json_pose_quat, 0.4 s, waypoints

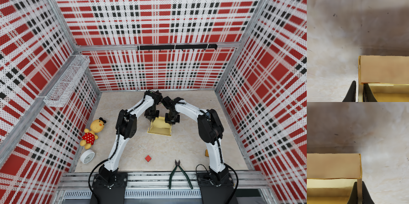R 346 -83 65, -1 2 -100, -16 -99 -2, 6. L 377 59 68, -11 2 -99, -16 -99 0, 13. Camera -123 35 884, 64 1 -77, 0 -100 -2
{"right": {"position": [0.346, -0.083, 0.065], "rotation": [0.009, -0.997, 0.082, 0.003], "gripper": 0.006}, "left": {"position": [0.377, 0.059, 0.068], "rotation": [0.005, -0.995, 0.083, 0.057], "gripper": 0.013}}

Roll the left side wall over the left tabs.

{"right": {"position": [0.347, -0.081, 0.066], "rotation": [0.012, -0.996, 0.083, 0.002], "gripper": 0.000}, "left": {"position": [0.378, 0.059, 0.068], "gripper": 0.032}}
